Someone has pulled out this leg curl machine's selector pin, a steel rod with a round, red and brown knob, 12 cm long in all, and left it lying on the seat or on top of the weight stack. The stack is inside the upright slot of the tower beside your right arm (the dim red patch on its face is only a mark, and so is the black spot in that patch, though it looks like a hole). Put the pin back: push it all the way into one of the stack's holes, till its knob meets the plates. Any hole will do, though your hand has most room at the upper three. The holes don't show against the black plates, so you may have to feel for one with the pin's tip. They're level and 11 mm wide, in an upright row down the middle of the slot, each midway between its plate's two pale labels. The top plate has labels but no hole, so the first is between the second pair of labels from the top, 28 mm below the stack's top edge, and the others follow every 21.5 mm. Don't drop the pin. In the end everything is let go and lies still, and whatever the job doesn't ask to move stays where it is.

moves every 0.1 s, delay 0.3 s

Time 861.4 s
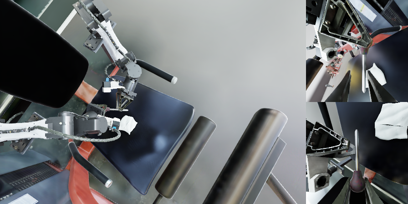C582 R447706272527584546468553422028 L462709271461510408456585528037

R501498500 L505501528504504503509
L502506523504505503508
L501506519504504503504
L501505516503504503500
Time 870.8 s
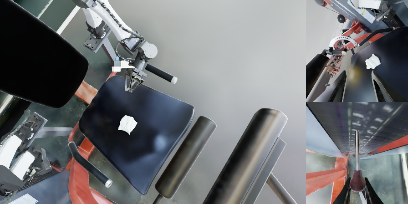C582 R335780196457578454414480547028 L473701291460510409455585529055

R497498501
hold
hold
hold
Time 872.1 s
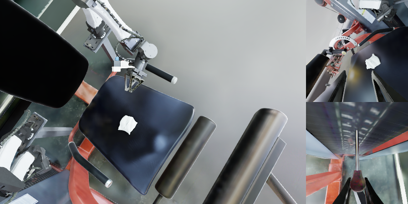C582 R331780197450575456417474550028 L473701291460510409455585529055

R502500494
R504500494
R504500494
R504500494
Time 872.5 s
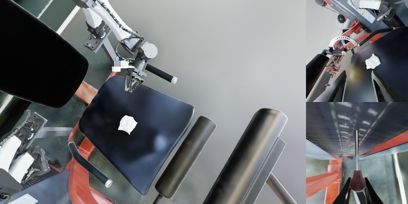C582 R330780196449575458418473551028 L473701291460510409455585529055

R503500496
R502500497
R502499498
R502499499
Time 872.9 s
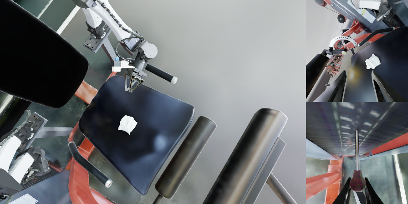C582 R330780195449575457418473550028 L473701291460510409455585529055

R502499499
hold
hold
hold
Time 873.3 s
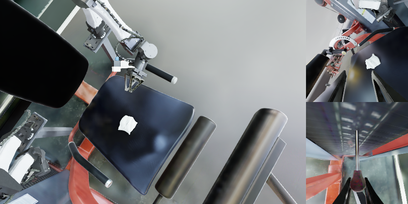C582 R330780195450575457418474550028 L473701291460510409455585529055

hold
R500501499
R500501498
R499501497
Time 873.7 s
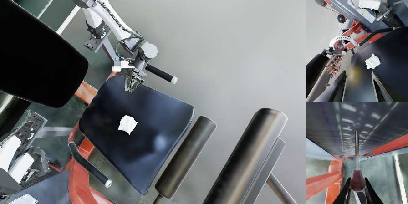C582 R330780195450575457418474550028 L473701291460510409455585529055

R499501496
R498500495
R497500494
R498500495
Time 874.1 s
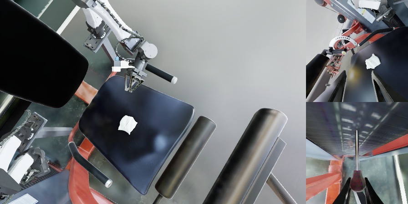C582 R330780195450575457418473550028 L473701291460510409455585529055

R499500496
R500500497
R500500498
hold
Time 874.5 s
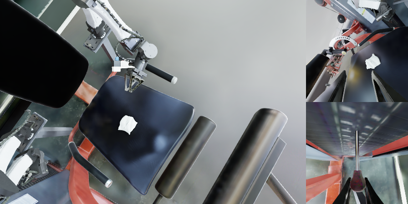C582 R329780194450575458418473550028 L473701291460510409455585529055

hold
hold
hold
hold
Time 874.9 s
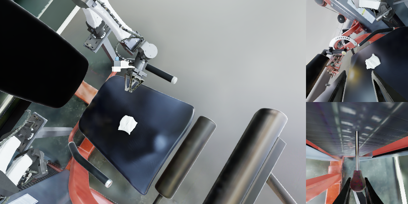C582 R330780193450575457418474550028 L473701291460510409455585529055

hold
R499501502
R499501502
R500500496500498499490
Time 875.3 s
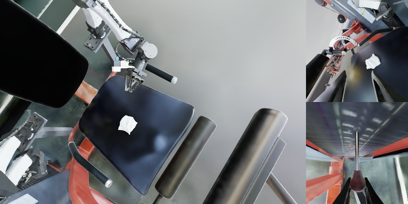C582 R330780193450575456418475550028 L473701291460510409455585529055

R501500491500497497490
R501499486498496496490
R501498484497496494490
R500498483496496493490
R499498482495496492490
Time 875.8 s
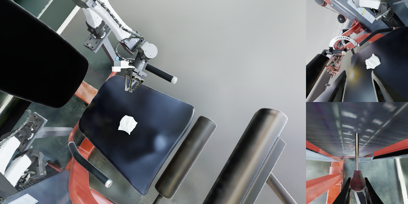C582 R329780192451576456417476550028 L473701291460510409455585529055

R499498482495496492490
R499499483495496492490
R500499482495496492490
R500499481495495491490
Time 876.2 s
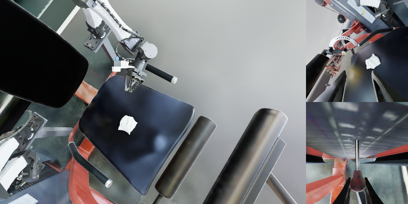C582 R327780188456577454416482551028 L473701291460510409455585529055

R498500480495496491490
R496500478494497491490
R493500477494498492490
R491500480495500494490
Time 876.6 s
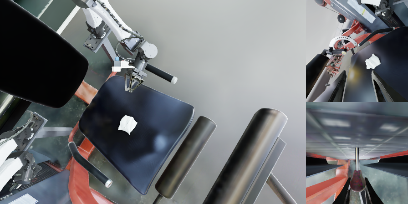C582 R324780184462579452415490551028 L473701291460510409455585529055

R493500484496500496490
R494499486497500498490
R494499488
R493498487
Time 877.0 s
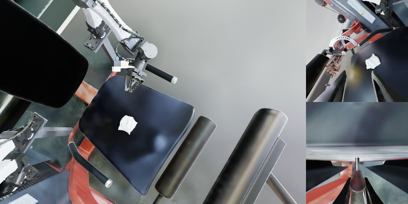C582 R322780180469580449414499551028 L473701291460510409455585529055

R493498487498501500490
R494497488
R494496488497501501490
R494496488497501501490
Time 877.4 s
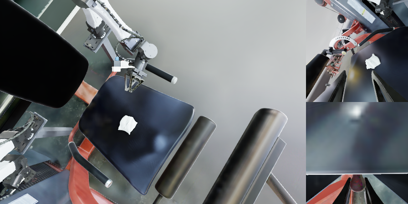C582 R320780177470580448414501551028 L473701291460510409455585529055

R495495489
R495495491
R496495491
R496495492
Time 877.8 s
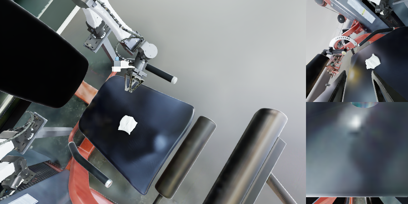C582 R320781175470580448414502551028 L473701291460510409455585529055

R496495492
R496495491
R496495492
R496495492
R496496492
R496496492497501501490
R496496492497501501490
R496496492497501501490
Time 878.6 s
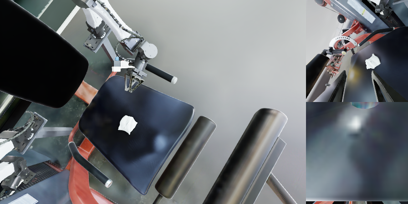C582 R319781175471580448414502551028 L473701291460510409455585529055

R496496492497501501490
R498497495497501502516
R499499498497501502516
R503493504497501502514
R509489515
R517484526
R521478530
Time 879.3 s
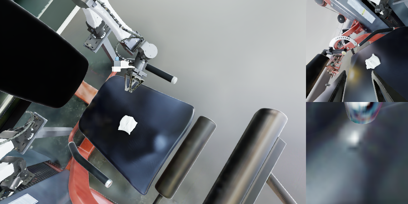C582 R318779173468578446415502552043 L473701291460510409455585529055

R524476532
R524478536503501497500
R517490532505502498500
R508502525506502498500
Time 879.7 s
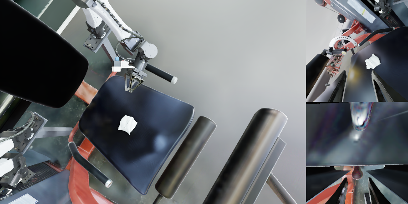C582 R321772178467576443414502552043 L473701291460510409455585529055

R501515525510503499500
R501516523509502499500
R502512518507501499500
R503510515506500499500
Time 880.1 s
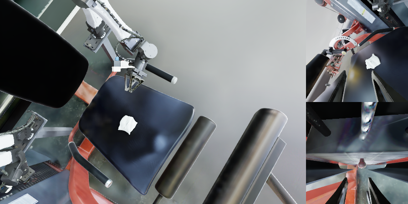C582 R326765181469574440414504551043 L473701291460510409455585529055

R502508513505500499500
R503505507
R502503503
R502501501
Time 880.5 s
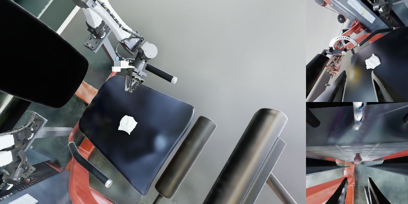C582 R325767185467577445415502553043 L473701291460510409455585529055

hold
hold
hold
hold
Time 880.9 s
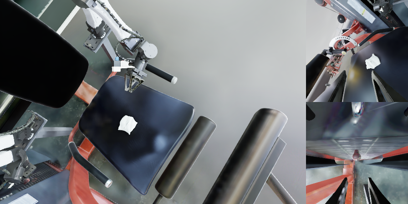C582 R326768187468578447415501553043 L473701291460510409455585529055

hold
R501499498
R501499498
hold
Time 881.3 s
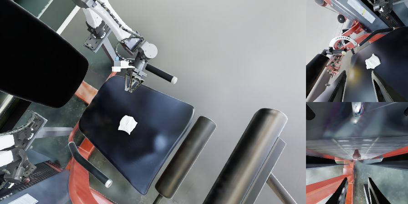C582 R326768187468578447415501553043 L473701291460510409455585529055

hold
hold
hold
hold
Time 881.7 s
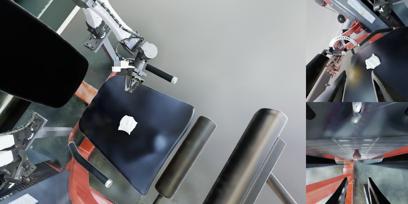C582 R326768187468578447415501553043 L473701291460510409455585529055

hold
hold
hold
hold
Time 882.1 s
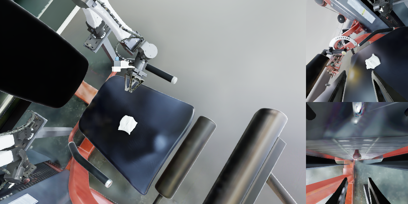C582 R326768187468578447415501553043 L473701291460510409455585529055

done
